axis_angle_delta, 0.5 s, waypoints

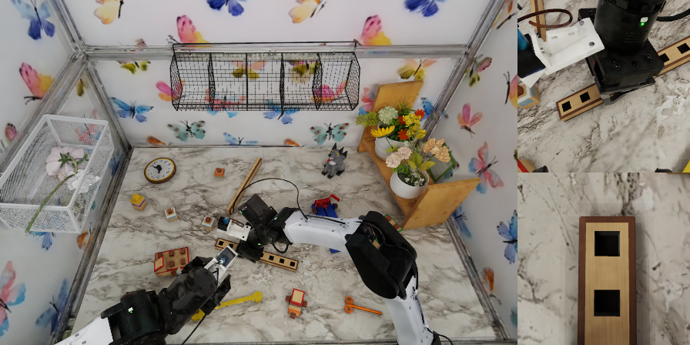R 304 110 27, 15 48 -86, 95 -31 -1, 53. L 174 157 172, 73 -34 -60, -59 -75 -30, 54. Camera -120 62 867, 65 0 -76, -1 -100 0

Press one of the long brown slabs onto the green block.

right position: 0.1 -0.2 -0.7; rotation: -0.71 0.34 -0.62 0.9; gripper: 5.4
left position: 0.1 -0.1 0.0; rotation: 0.49 0.48 -0.73 0.7; gripper: 5.3
